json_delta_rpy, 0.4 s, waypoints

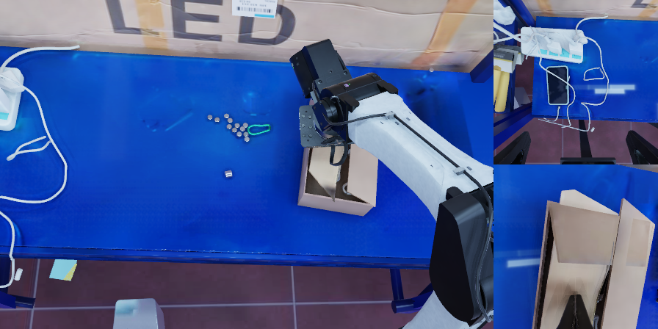R 378 -222 75, 33 -23 -92, -3 -97 23, 3. L 274 353 296, 44 0 -90, 0 -100 0, 95. Camera 0 -1 853, 37 -9 -92, -3 -100 8

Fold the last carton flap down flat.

{"right": {"position": {"x": -22.8, "y": -37.8, "z": 83.7}, "rotation": {"roll": 4.1, "pitch": -3.4, "yaw": 1.2}, "grip": 0.49}, "left": {"position": {"x": -0.1, "y": 0.0, "z": 0.1}}}
